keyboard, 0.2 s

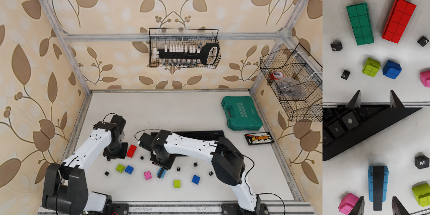R 0 843 317, 2 100 0, 90 -2 -44, 35. L -210 801 341, 0 100 -2, 100 0 -1, 36. Camera 905, -1 78 63, 100 1 0

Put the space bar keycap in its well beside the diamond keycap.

L> x1
